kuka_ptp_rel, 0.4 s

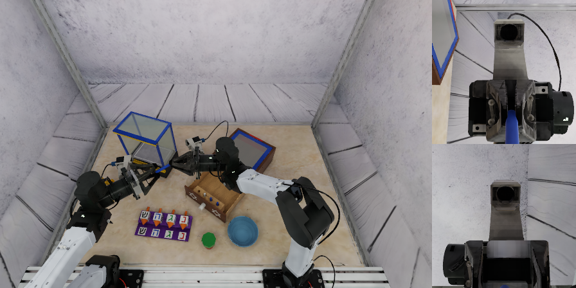R joints 38 102 64 38 -53 92, 292 97 275, -3 100 1, -3 1 -100, 8. L joints -5 46 27 16 49 -88, 262 152 273, 59 -81 -4, 3 -2 100, 49. Camera -141 -46 879, 65 0 -76, 0 -100 0

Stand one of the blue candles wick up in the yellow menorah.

R: GRIP(2.9)
L: PTP_REL {A1 -0.09, A2 0.06, A3 0.18, A4 -0.09, A5 -0.09, A6 0.00}
L: GRIP(50.1)
